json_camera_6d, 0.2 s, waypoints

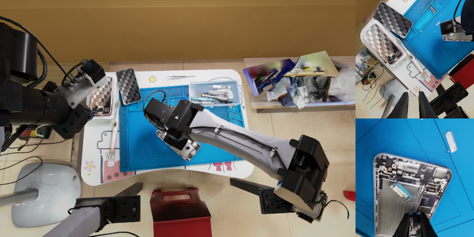R 6 58 645, -2 22 97, 46 -86 21, 16. L -214 -11 428, 12 6 99, 77 62 -13, 16. Camera 663, 3 -23 -97
{"right": {"position": [0.006, 0.058, 0.645], "rotation": [-0.888, -0.453, 0.085, 0.460, -0.863, 0.207], "gripper": 0.016}, "left": {"position": [-0.214, -0.011, 0.428], "rotation": [0.624, -0.781, -0.032, 0.772, 0.622, -0.131], "gripper": 0.016}}

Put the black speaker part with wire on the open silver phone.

{"right": {"position": [0.002, 0.059, 0.641], "rotation": [-0.888, -0.454, 0.074, 0.458, -0.863, 0.213], "gripper": 0.001}, "left": {"position": [-0.214, -0.010, 0.428], "rotation": [0.617, -0.786, -0.032, 0.778, 0.616, -0.125], "gripper": 0.016}}
